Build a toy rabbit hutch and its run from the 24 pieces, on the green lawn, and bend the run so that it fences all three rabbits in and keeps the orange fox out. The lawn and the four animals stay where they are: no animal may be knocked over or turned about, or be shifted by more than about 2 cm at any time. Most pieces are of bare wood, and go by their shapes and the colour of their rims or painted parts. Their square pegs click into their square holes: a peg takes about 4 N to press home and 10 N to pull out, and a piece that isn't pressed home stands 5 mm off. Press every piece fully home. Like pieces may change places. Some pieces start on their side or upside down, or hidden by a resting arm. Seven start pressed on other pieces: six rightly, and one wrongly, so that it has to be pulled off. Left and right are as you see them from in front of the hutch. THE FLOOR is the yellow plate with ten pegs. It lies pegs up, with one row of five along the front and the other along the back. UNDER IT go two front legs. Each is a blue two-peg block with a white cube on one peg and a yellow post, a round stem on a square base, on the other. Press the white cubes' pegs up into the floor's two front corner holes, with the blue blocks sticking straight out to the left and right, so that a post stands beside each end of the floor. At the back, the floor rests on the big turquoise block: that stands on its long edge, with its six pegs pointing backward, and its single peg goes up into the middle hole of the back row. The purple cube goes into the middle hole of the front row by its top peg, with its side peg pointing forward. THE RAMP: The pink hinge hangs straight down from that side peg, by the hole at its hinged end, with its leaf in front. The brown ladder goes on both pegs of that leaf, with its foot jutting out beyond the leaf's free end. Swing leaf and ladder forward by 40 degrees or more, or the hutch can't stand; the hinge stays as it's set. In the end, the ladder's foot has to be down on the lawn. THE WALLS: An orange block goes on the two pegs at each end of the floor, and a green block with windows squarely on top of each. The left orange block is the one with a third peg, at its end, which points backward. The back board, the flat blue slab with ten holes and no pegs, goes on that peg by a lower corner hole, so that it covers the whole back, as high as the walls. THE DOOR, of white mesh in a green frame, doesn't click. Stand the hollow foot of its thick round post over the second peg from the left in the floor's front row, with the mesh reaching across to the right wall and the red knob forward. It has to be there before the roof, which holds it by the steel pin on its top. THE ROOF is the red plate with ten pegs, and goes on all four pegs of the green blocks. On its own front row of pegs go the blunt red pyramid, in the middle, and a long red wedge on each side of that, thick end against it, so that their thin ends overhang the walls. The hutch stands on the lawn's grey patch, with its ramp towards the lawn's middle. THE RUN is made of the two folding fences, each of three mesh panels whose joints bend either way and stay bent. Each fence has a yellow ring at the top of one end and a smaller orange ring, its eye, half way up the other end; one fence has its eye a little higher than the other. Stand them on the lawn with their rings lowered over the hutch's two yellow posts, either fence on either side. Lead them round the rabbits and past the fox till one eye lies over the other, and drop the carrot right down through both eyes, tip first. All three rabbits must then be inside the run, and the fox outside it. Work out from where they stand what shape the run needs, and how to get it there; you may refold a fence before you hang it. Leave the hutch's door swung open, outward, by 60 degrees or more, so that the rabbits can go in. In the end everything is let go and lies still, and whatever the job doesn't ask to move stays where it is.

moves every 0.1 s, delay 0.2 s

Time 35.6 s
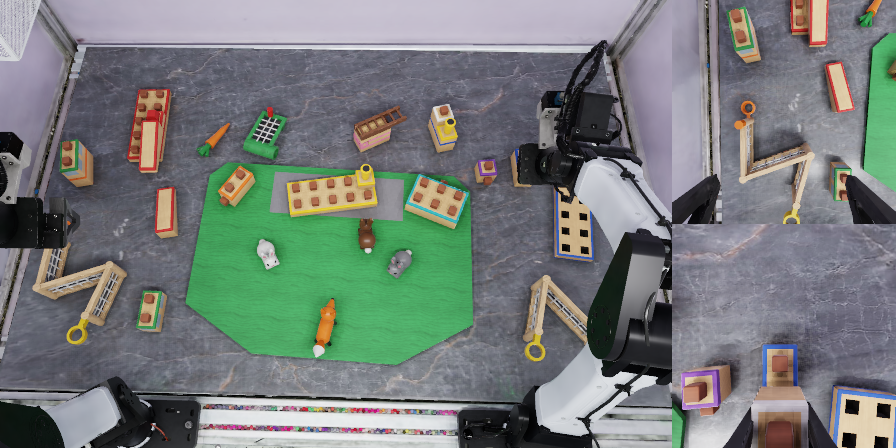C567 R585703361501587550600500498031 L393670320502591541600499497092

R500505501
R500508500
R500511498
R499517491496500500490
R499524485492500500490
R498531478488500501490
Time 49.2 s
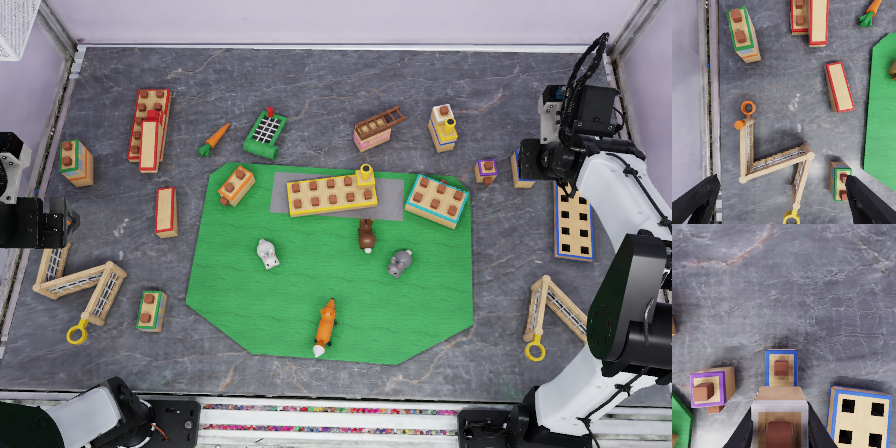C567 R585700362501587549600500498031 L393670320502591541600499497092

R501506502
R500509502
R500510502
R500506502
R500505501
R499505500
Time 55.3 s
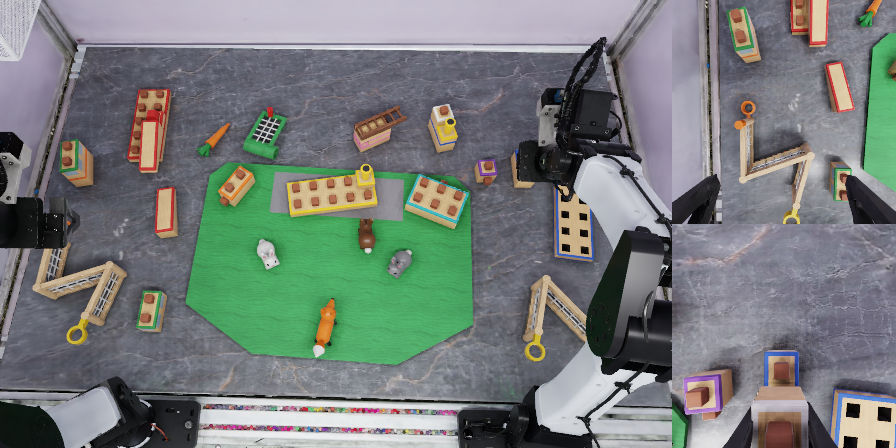C567 R585702362501587550600501497031 L393670320502591541600499497092

R500502500
R500502500
R500498500
R500494500
R500492499
R499492497
R499496494
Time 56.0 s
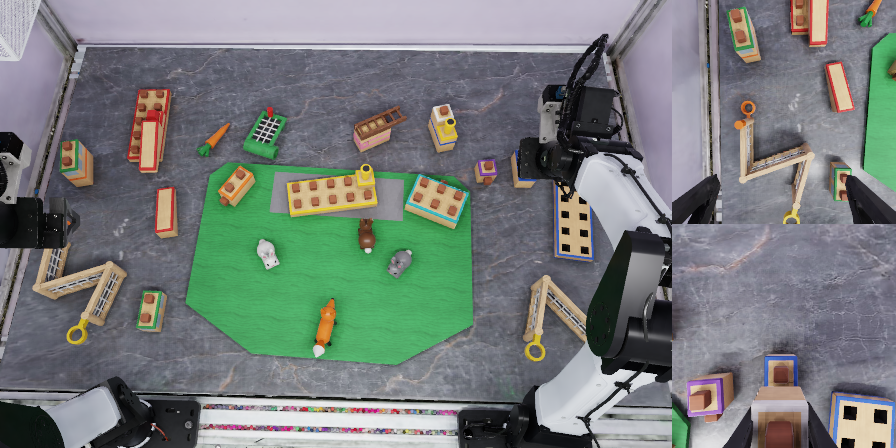C567 R585701363501586551600500497031 L393670320502591541600499497092

R500497493
R500498494
R500497495
R500497495
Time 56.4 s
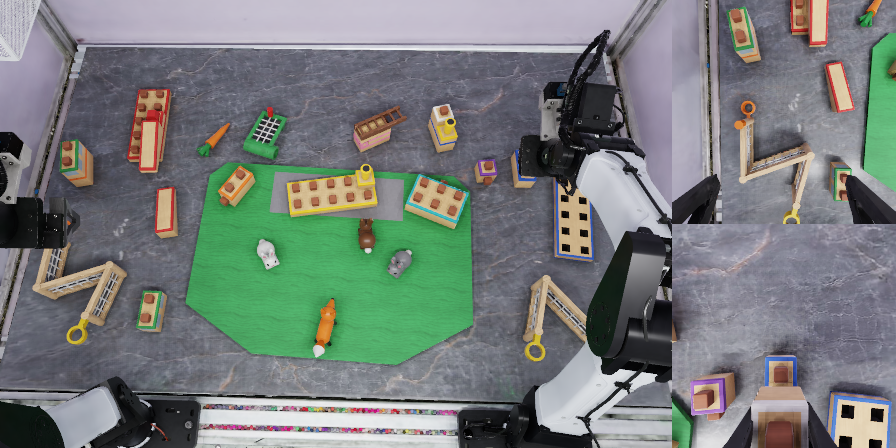C567 R585700363501586550600501497031 L393670320502591541600499497092

R500497496
R500496496
R500496497
R501495498
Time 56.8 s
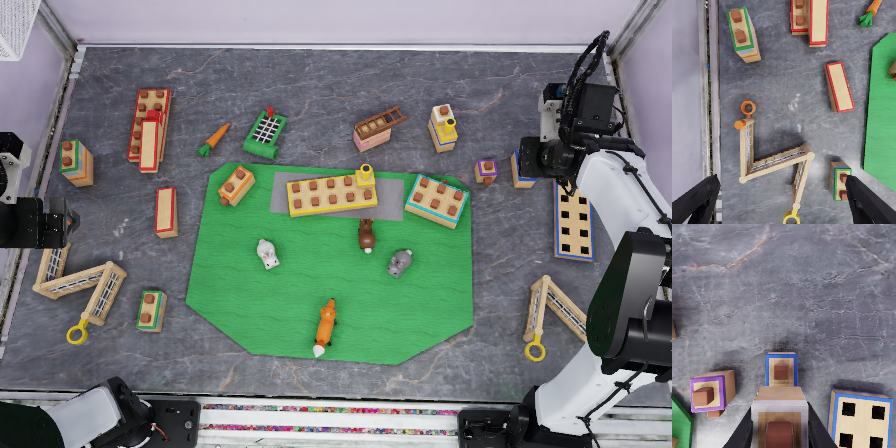C567 R585700362501587549600501497031 L393670320502591541600499497092

R500495499
R501497500
hold
hold
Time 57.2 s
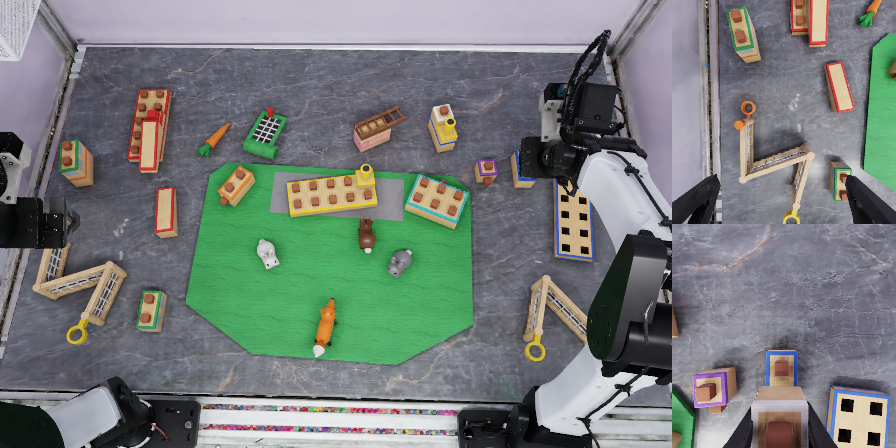C567 R585699362501587550600501497031 L393670320502591541600499497092

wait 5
R500504500
R500507500
R500509500
R500512500
R500514500
R500515500
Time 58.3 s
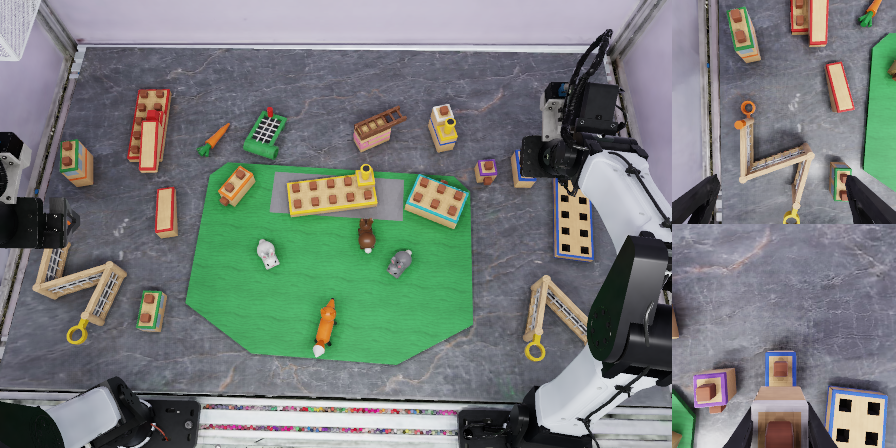C567 R585699362501587550600500497031 L393670320502591541600499497092

R500513500
R500512500
R500512500
R500512500
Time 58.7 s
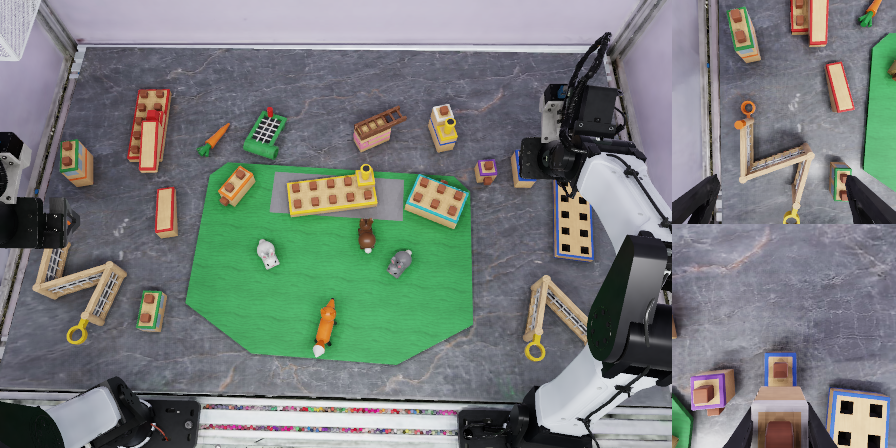C567 R585700362501586551600500497031 L393670320502591541600499497092

R500512499
R500512499
R500510498
R500505499
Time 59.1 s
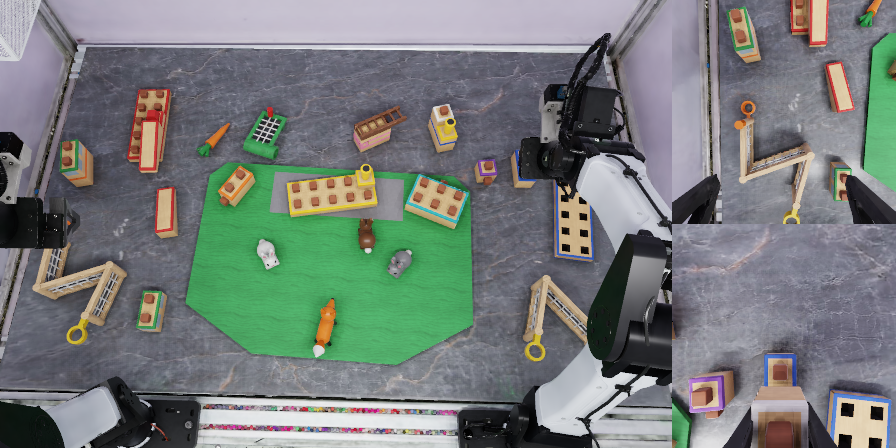C567 R585701363501586551600500497031 L393670320502591541600499497092

hold
hold
hold
hold
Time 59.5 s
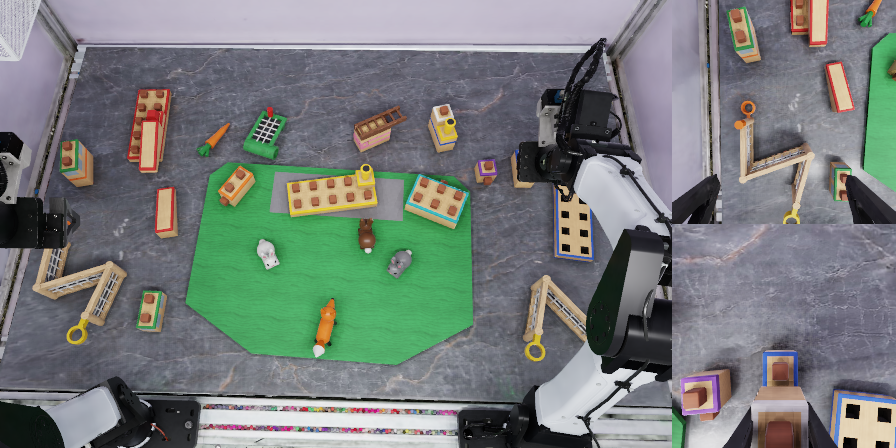C567 R585703362501587550600500497031 L393670320502591541600499497092

R500502500
R500505501
R500508500
R500512498
R499517492495500500490
R499525485492500500490
R498532479488500500490
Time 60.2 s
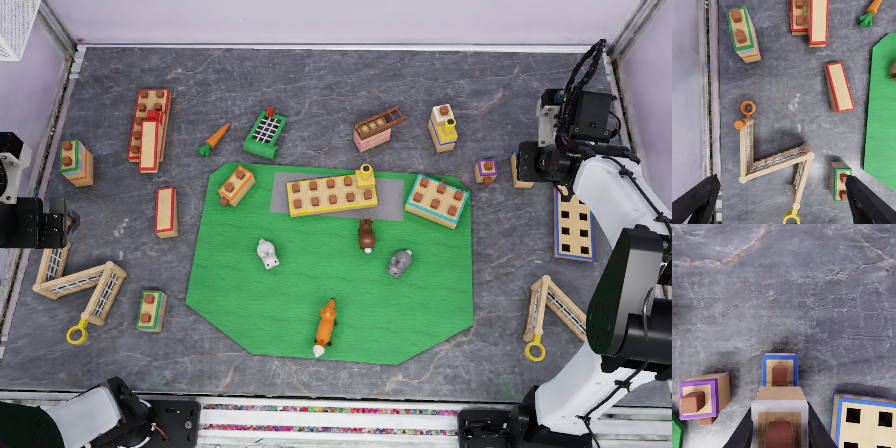C567 R586703363501586551600500497031 L393670320502591541600499497092

R498539474485500501490
R498539474485500501490
R497538474485500501490
R498531481489500501490
R499524488493500500490
R499518493496500500490
R499511498499500500490
R499512498
R499512497
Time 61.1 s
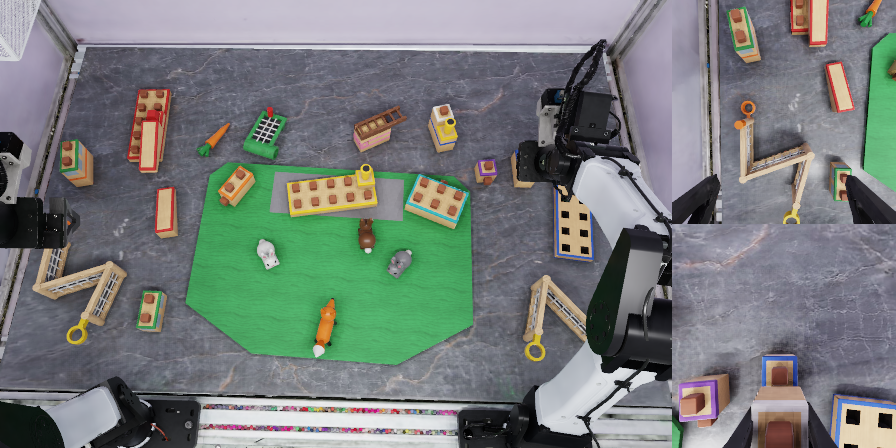C567 R586703363501586552600500497031 L393670320502591541600499497092

R499512496
R499512495496500500490
R499512495496500500490
R499512495496500500490
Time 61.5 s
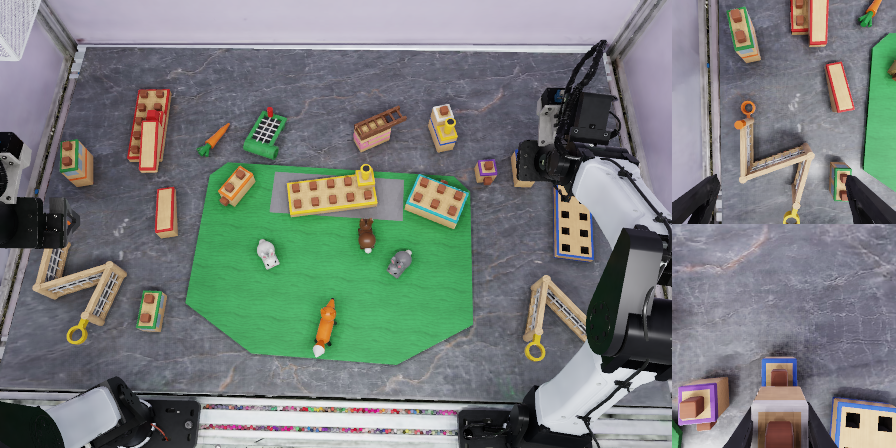C567 R586703364501585552600500497031 L393670320502591541600499497092

R499512495496500500490
R499512495496500500490
R499512495497500500490
R499512495497500500490
R499512495497500500490
R499512495496500500490
R499512495497500500490
R499508496
R499503497
R499499498498500500490
R499495499
R500492499499500500490
R500488499
R499489497498500500490
R499489495496500501490
R499489496497500500490
R499489497
R500488499
R500488499
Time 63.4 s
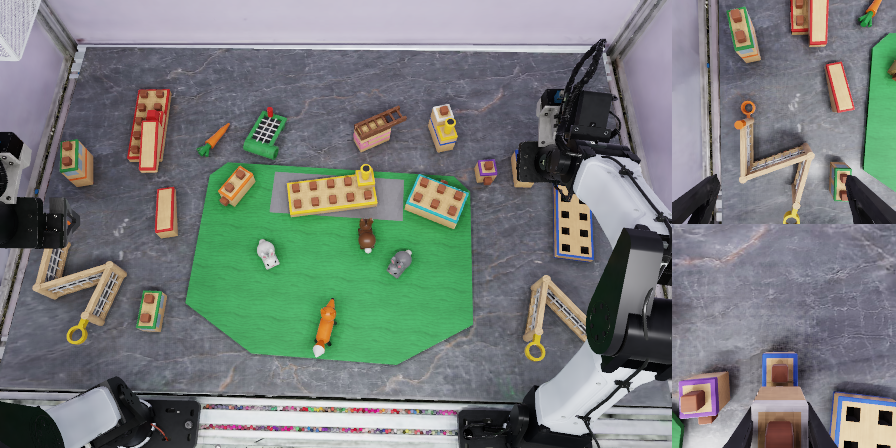C567 R586703362501587550600500497031 L393670320502591541600499497092

R500488499
R500488499
R499488501
R500488503
R500489505503499500490
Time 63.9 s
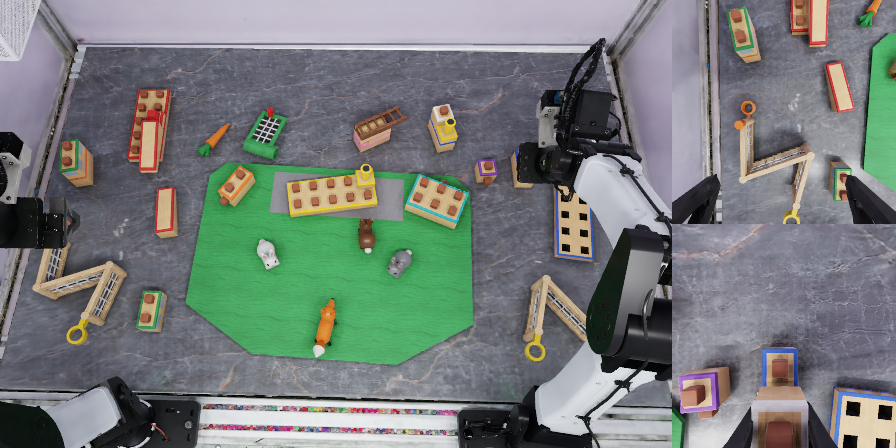C567 R585703361501588547600500497031 L393670320502591541600499497092

R500490505504499500490
R500491505504499500490
R500492504503500500490
R500492504503500500490
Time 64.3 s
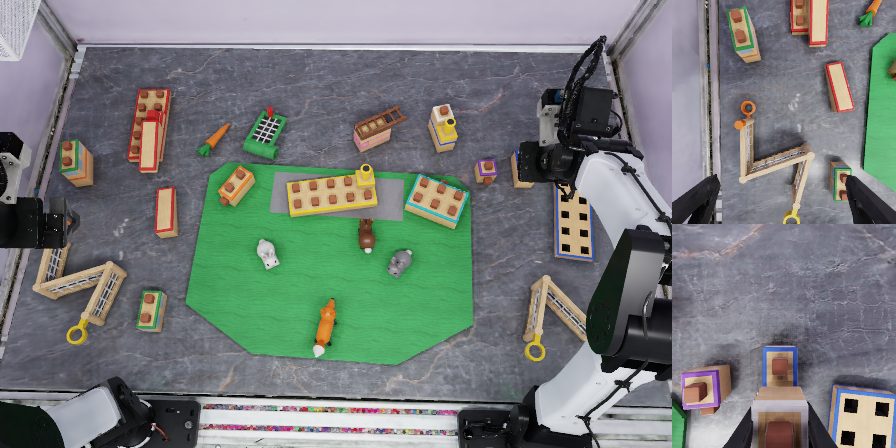C567 R585702361501588547600500497031 L393670320502591541600499497092

R500494504
R500495503
R500497503
R500499502
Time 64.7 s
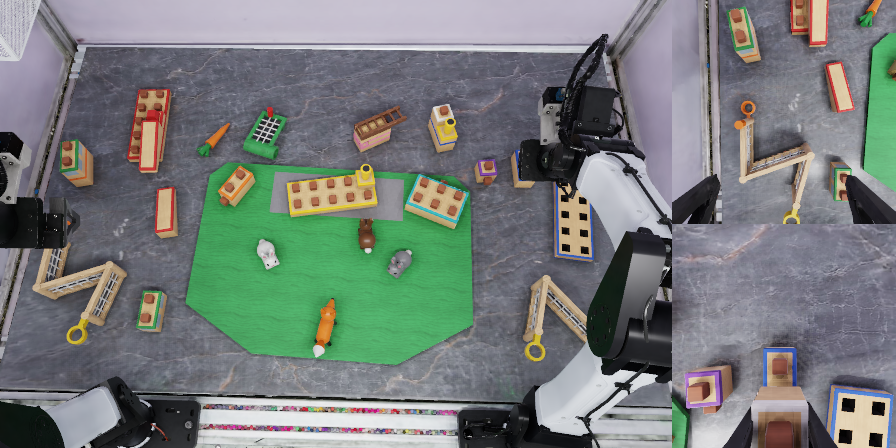C567 R586701362501588548600500497031 L393670320502591541600499497092

hold
hold
hold
hold
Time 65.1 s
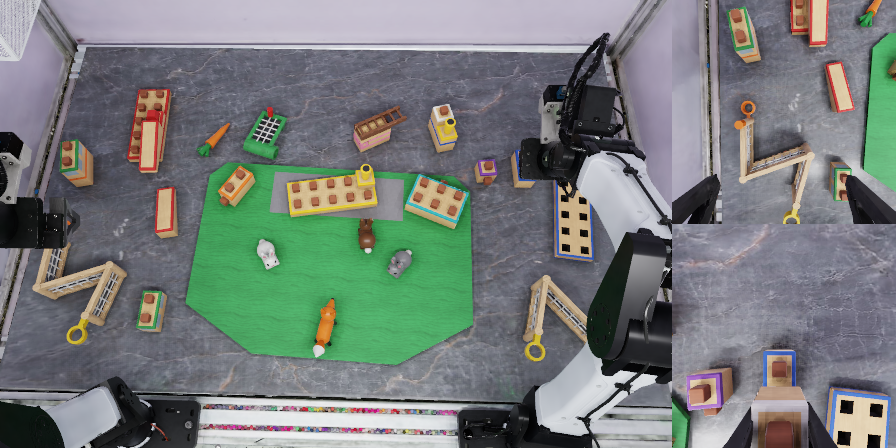C567 R586700362501587549600500497031 L393670320502591541600499497092

hold
R500503499
R500506498
R500508498
R500511496
R500512495
R499513493
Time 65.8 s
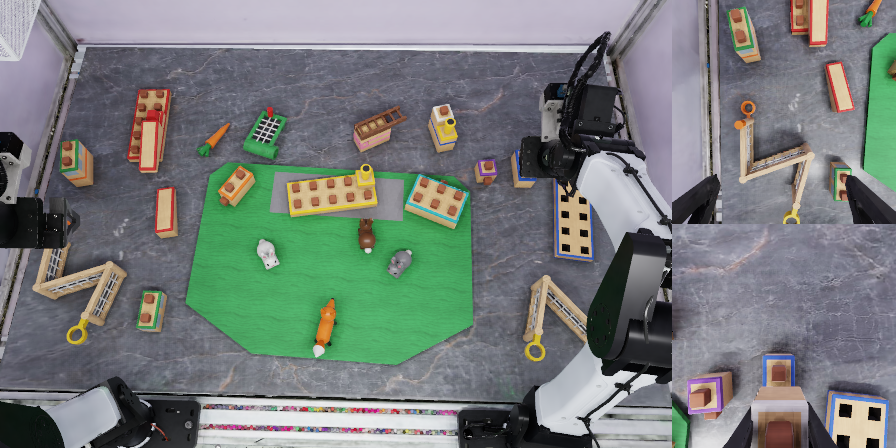C567 R586700363502586551600499497031 L393670320502591541600499497092

R499513492497500501490
R499513492496500501490
R499513491496500501490
R499513491496500501490
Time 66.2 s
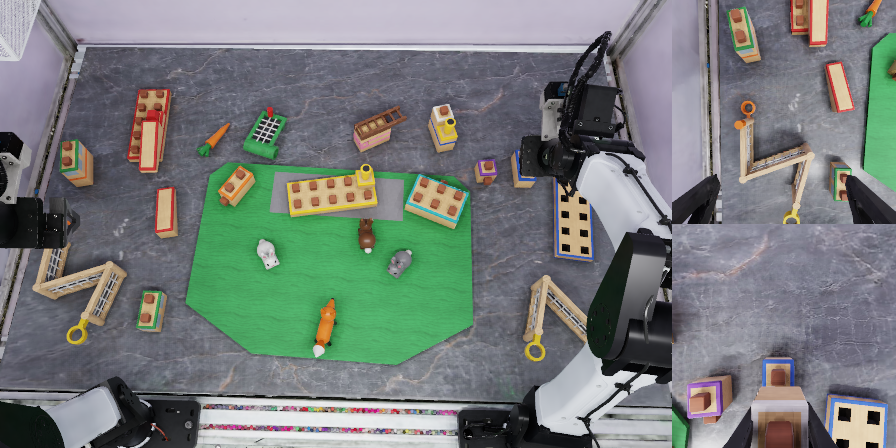C567 R586700364502585552600499497031 L393670320502591541600499497092

R499512492496500501490
R500508495
R500505498
R500505498
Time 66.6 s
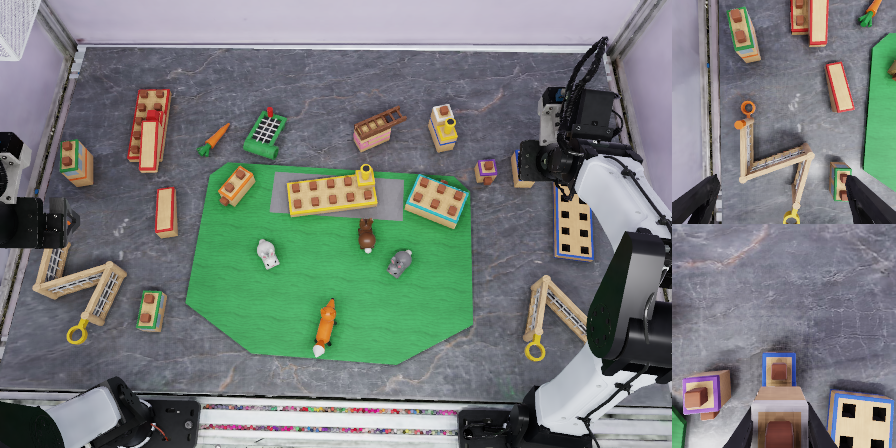C567 R586702362502586550600500497031 L393670320502591541600499497092

R499504498
R499504498
R499504498
R499504498
R500504499
R500504499
R500503499
hold
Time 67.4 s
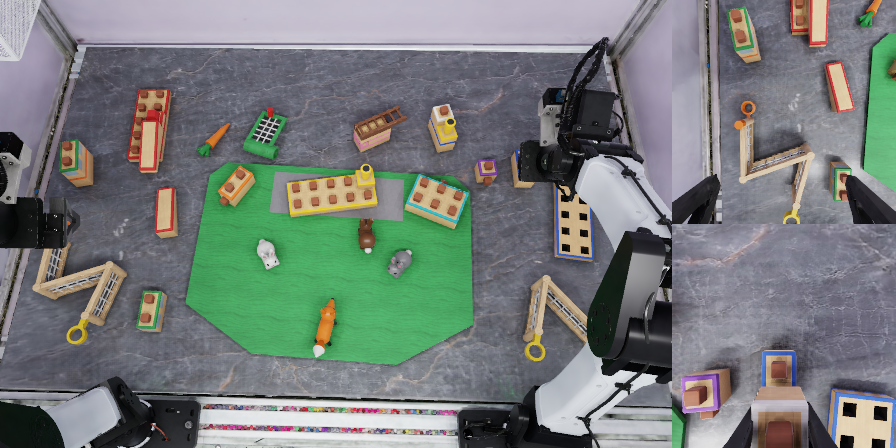C567 R586703362501587549600500497031 L393670320502591541600499497092

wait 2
R500497501
R500496501
R500496501
R500496502
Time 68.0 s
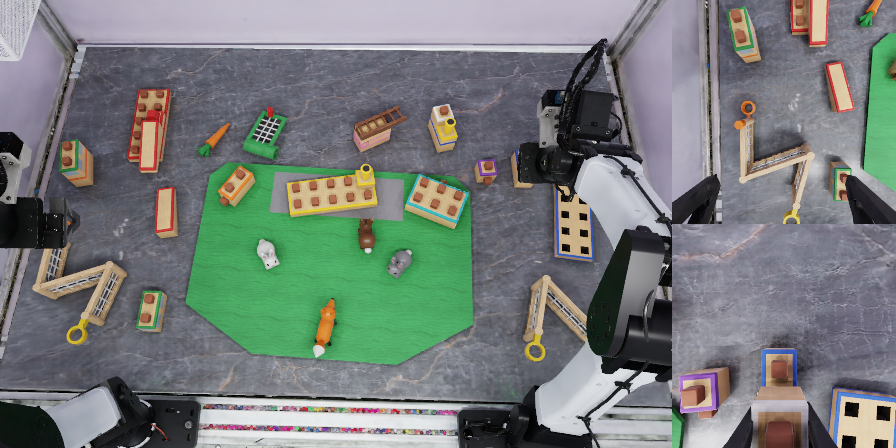C567 R586703361501587548600500497031 L393670320502591541600499497092

R501496503
R501496503
R501496503
R500496503
R500496503
R500496503
R500496503
R500497503
R500498502
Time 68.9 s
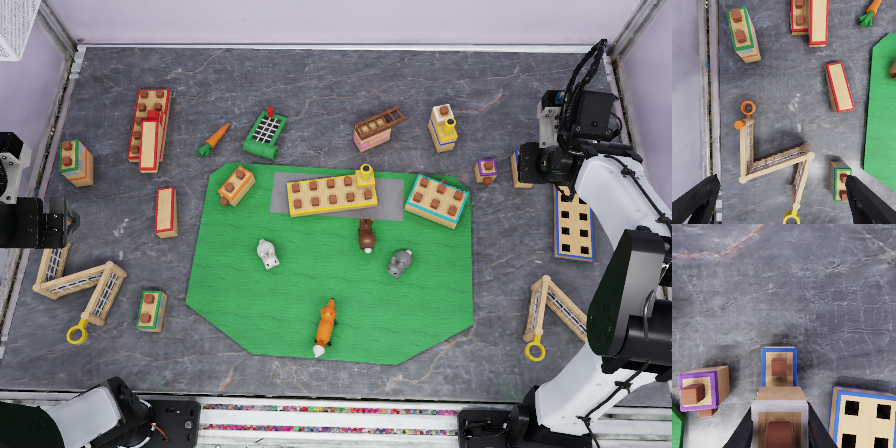C567 R586703362501587549600500497031 L393670320502591541600499497092

hold
hold
hold
hold
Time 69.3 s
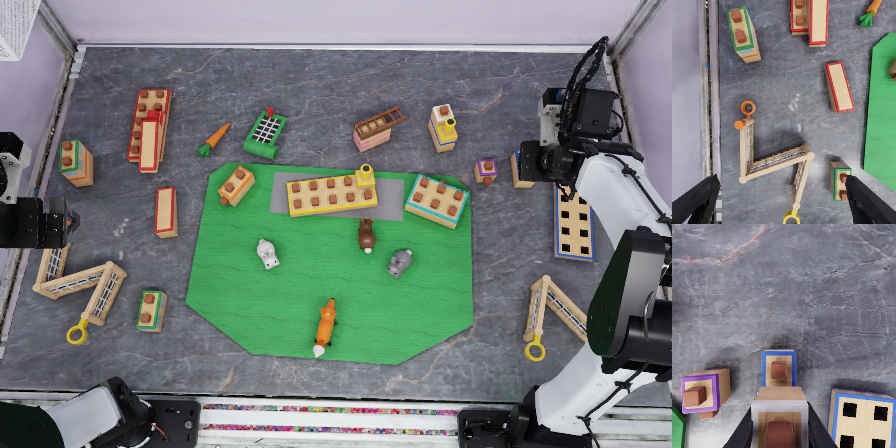C567 R586702362501587549600500497031 L393670320502591541600499497092

R500503500
R500506500
R500509499
R500512499
R499520493497500500490
R499528485493500500490
R498534479489500500490
R498539474487500500490
R498538474487500500490
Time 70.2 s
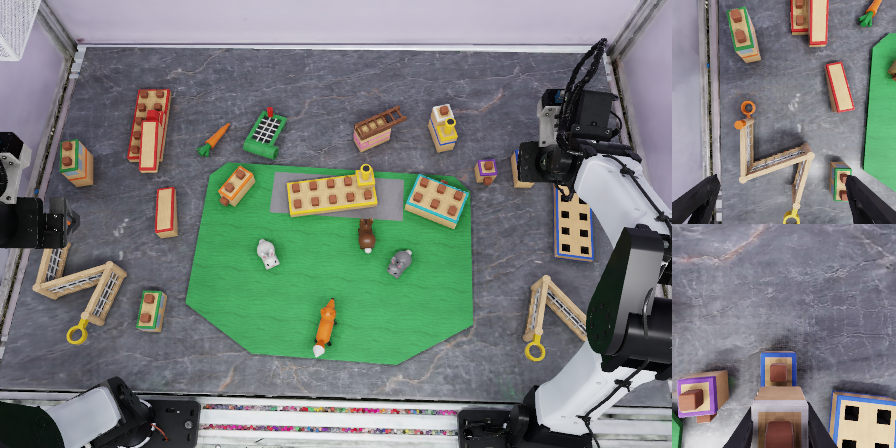C567 R586703362501587549600500497031 L393670320502591541600499497092

R498538474487500500490
R499531481491500500490
R499524488495500500490
R500517494498500500490
R500512499500500500490
R500512498
R500512497
R499512496
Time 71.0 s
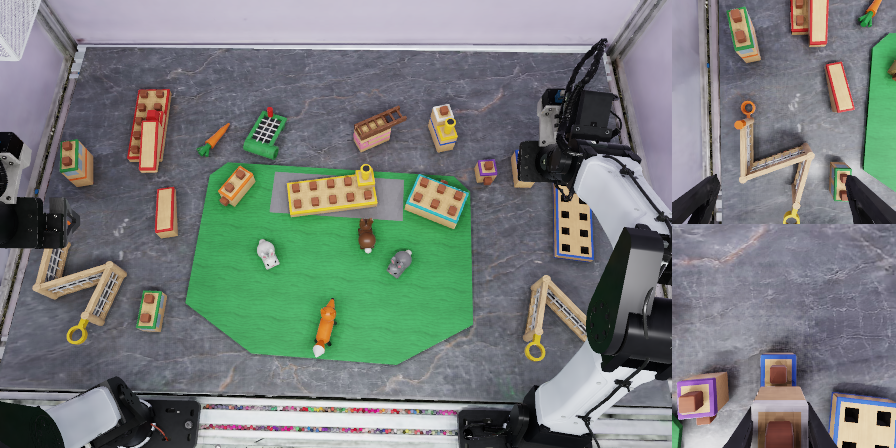C567 R586703363501586550600500497031 L393670320502591541600499497092

R499512495
R499512495
R499512494
R499512494
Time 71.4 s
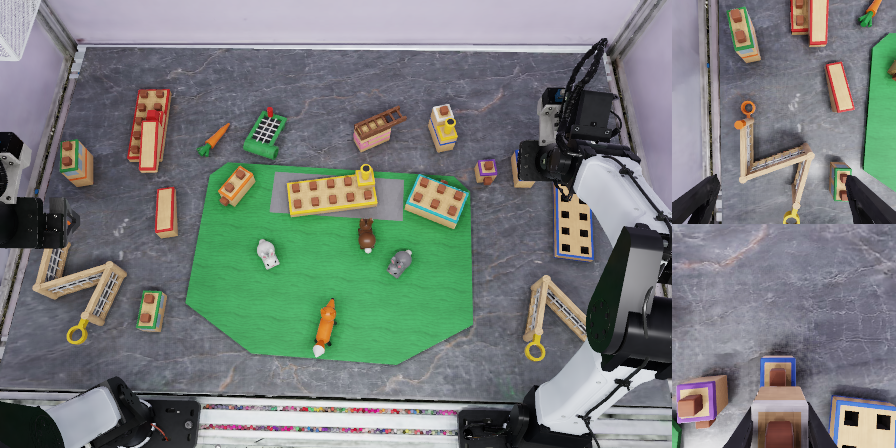C567 R586703363501586551600500497031 L393670320502591541600499497092

R499512494
R499512494
R499512494
R499512494
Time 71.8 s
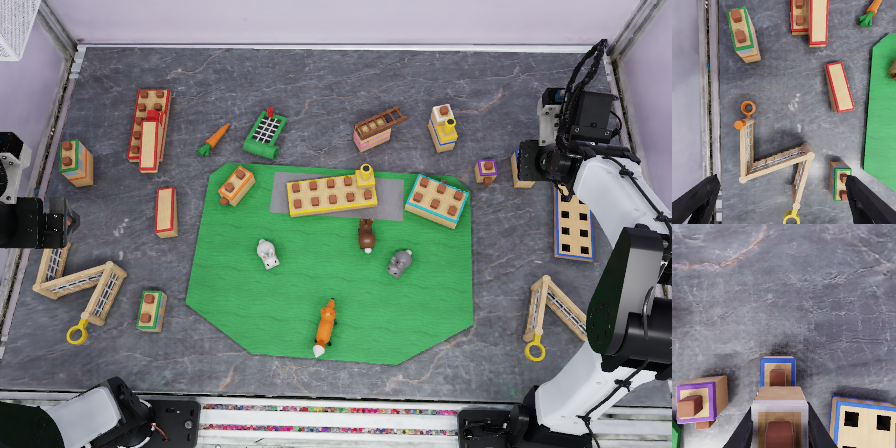C567 R586703363501586552600500497031 L393670320502591541600499497092

R499512494
R499512494
R499508495
R500504496498500500490
R500499497
R500496498499500500490
R500492499
R500489499
R499489497
R498489495498500500490
R498489497
R499489497
R499489498
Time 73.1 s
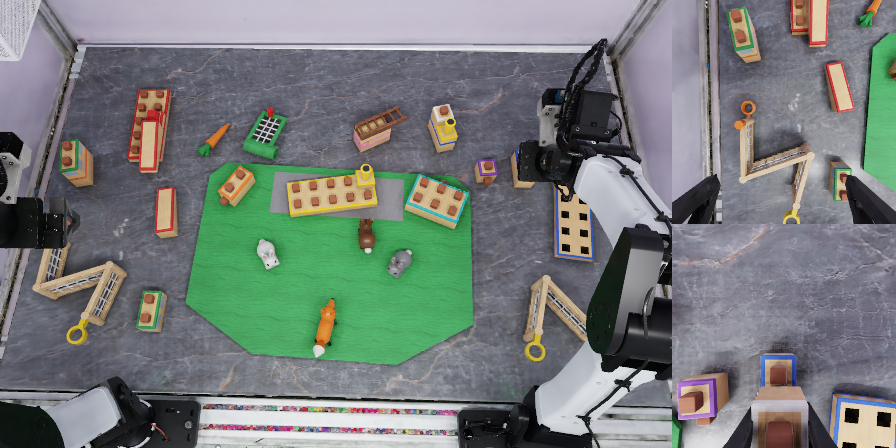C567 R586703362501587550600500497031 L393670320502591541600499497092

R499489499
R499489499
R500489499
R500489500
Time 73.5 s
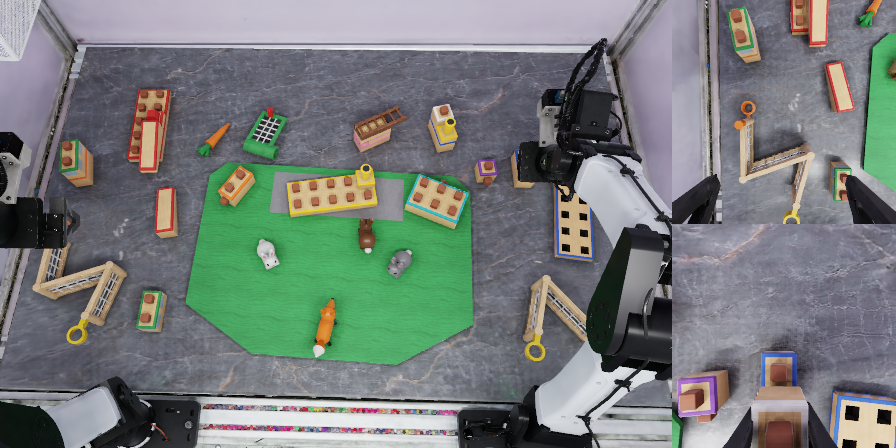C567 R586703362501587549600500497031 L393670320502591541600499497092

R500489501
R501489503
R501491503
R501495503
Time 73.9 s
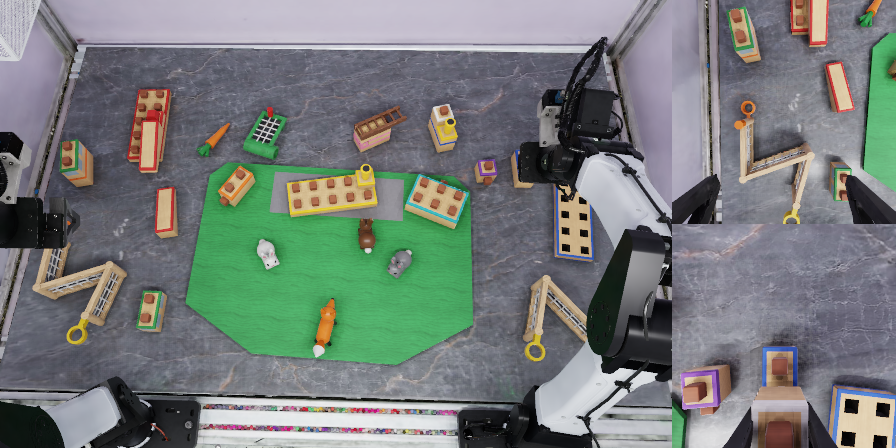C567 R586702361501588548600501497031 L393670320502591541600499497092

hold
hold
hold
hold
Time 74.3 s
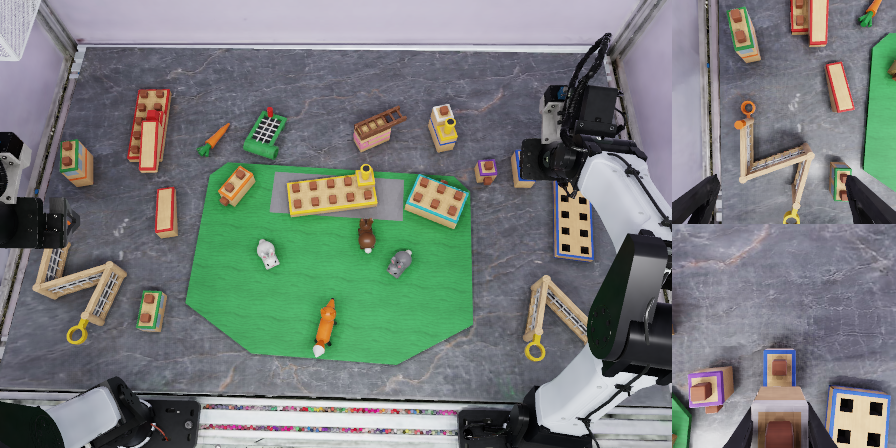C567 R586700362501587549600500497031 L393670320502591541600499497092

R500497501
R500493501
R500491501
R500490500
R499493498
R499497498
R499499498
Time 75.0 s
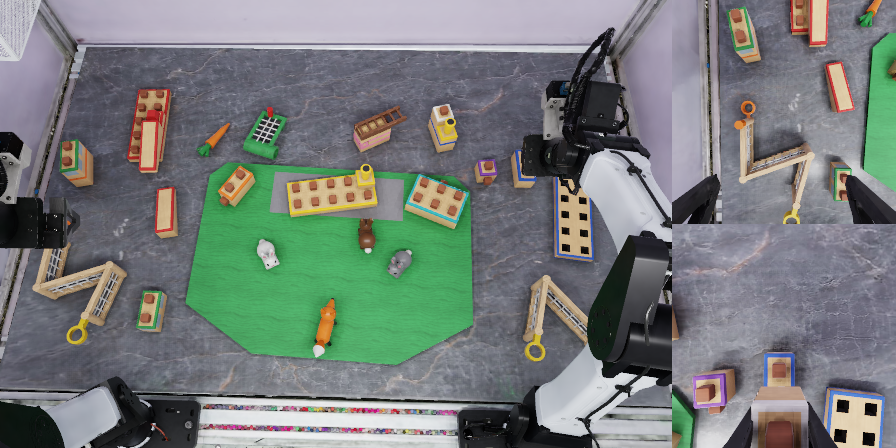C567 R586698363501586550600500497031 L393670320502591541600499497092

R499500498
hold
hold
hold
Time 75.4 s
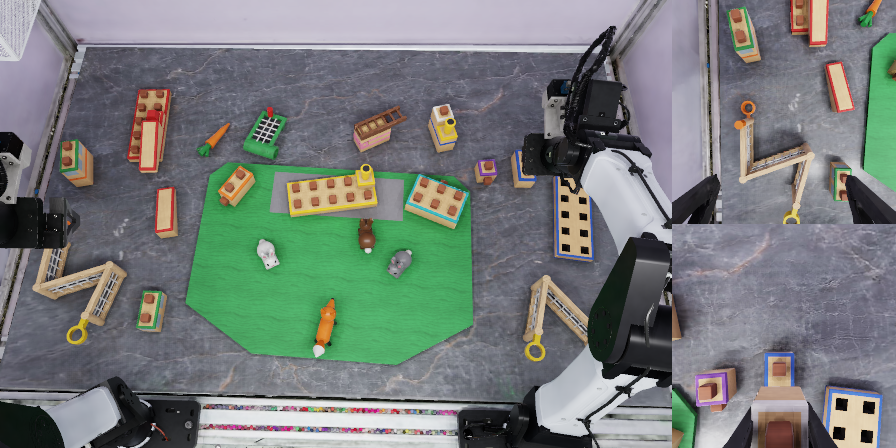C567 R586697362501587550600500497031 L393670320502591541600499497092

hold
hold
hold
R499501498
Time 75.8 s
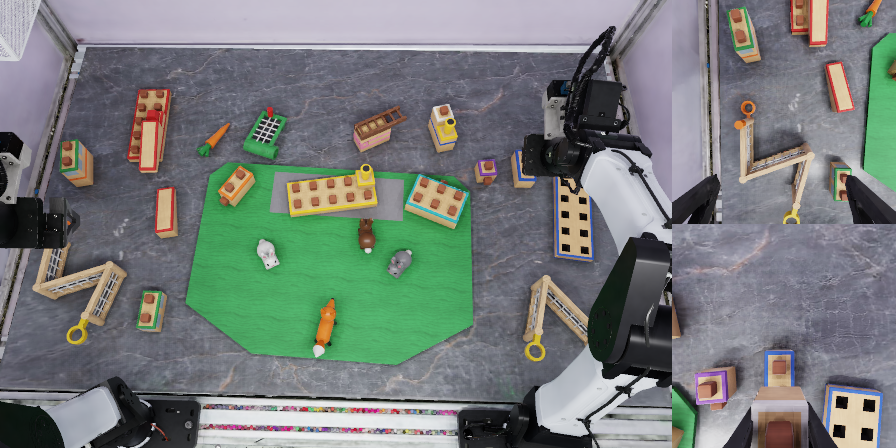C567 R586698362501587549600500497031 L393670320502591541600499497092

R499503495
R500503495
R500505495
R500508495
R500510495
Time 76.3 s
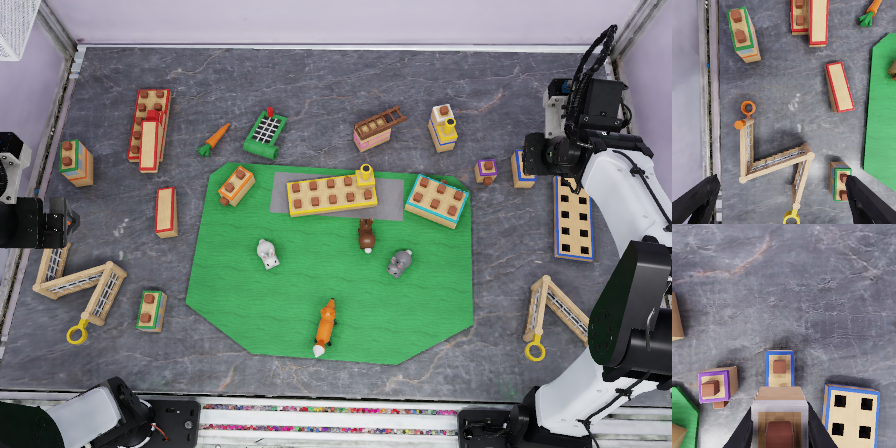C567 R586696362501586551600500497031 L393670320502591541600499497092

R500510495
R500508496
R500504499
hold
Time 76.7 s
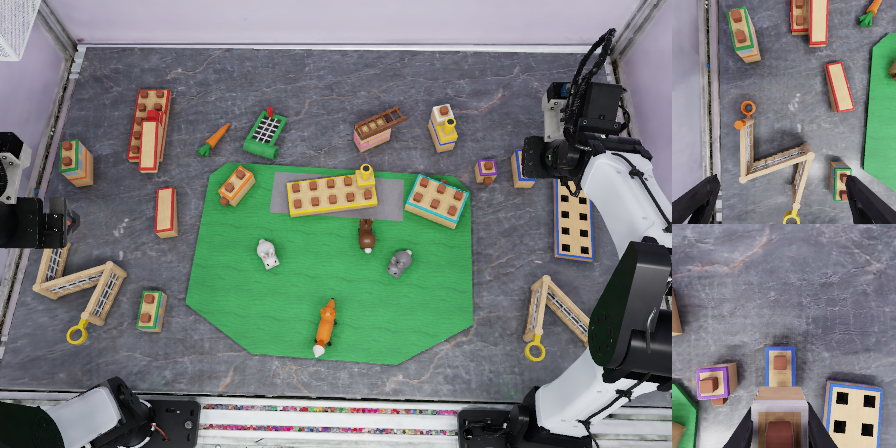C567 R585698361501587549600500497031 L393670320502591541600499497092

hold
hold
hold
hold
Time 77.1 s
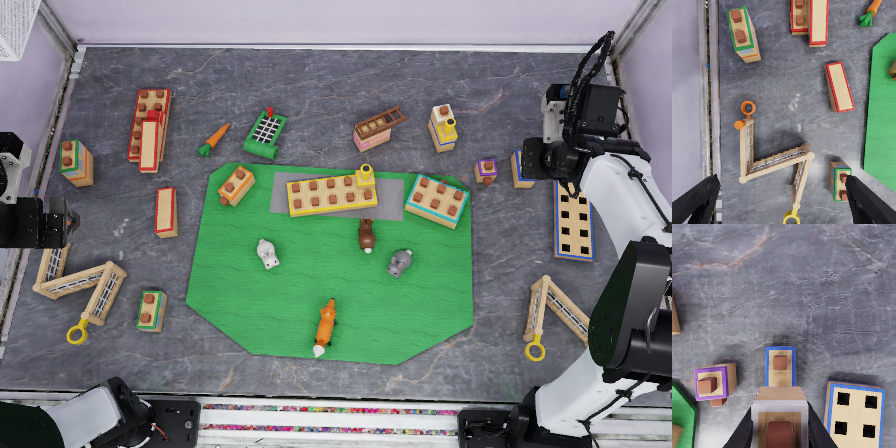C567 R585698361501587550600500497031 L393670320502591541600499497092

hold
R500505499
R499510499
R500512499
R500512500
R500510502
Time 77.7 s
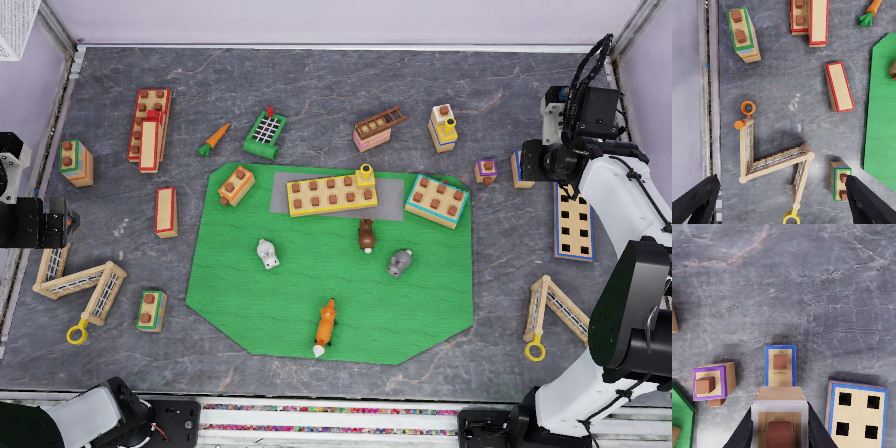C567 R585700360501587549600500497031 L393670320502591541600499497092

R500511503
R500510502
R500510501
R500510501
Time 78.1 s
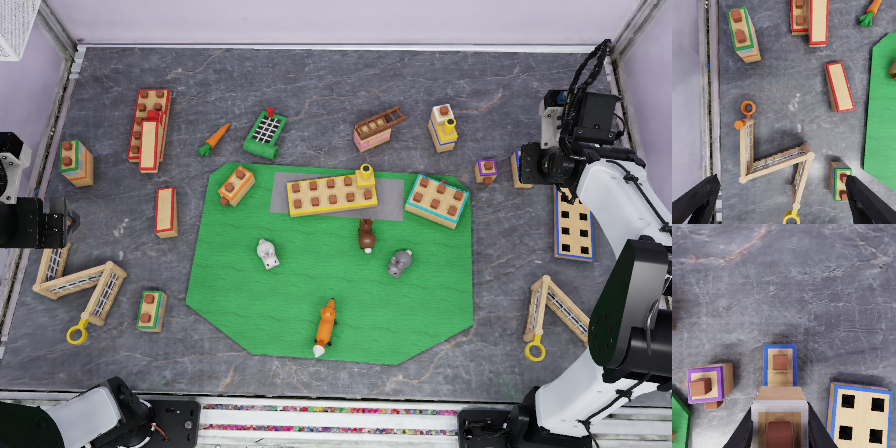C567 R585701360501586551600500497031 L393670320502591541600499497092

R500510500
R500510500
R500510500
R499509499
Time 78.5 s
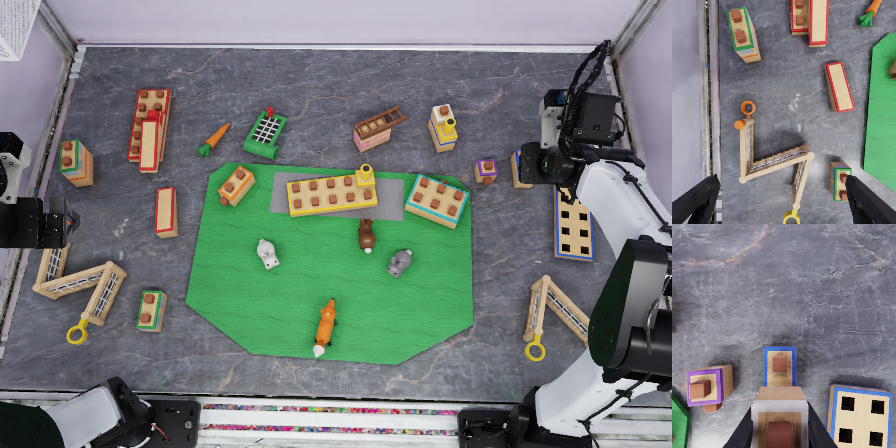C567 R585701361501586551600500497031 L393670320502591541600499497092

R500507499
R500503499
hold
hold
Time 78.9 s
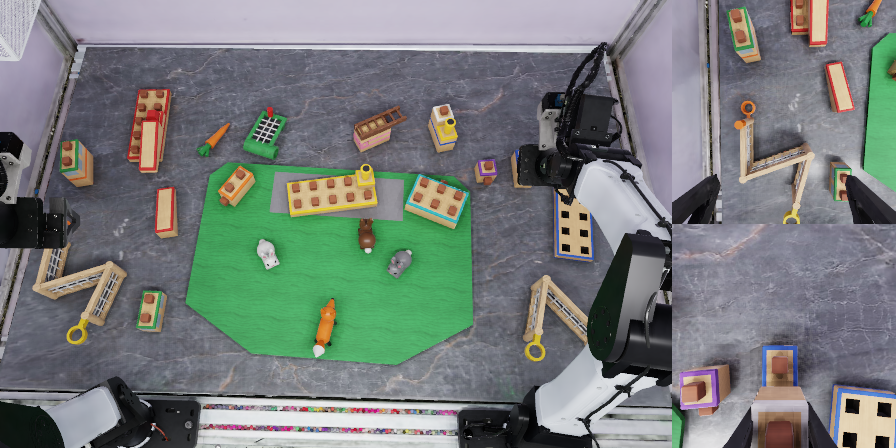C567 R585703361501587550600500497031 L393670320502591541600499497092

hold
R500503500
R499505500
R499509498499500500490
R499511496498500500490
R499515491495500500490
R499520486492500500490
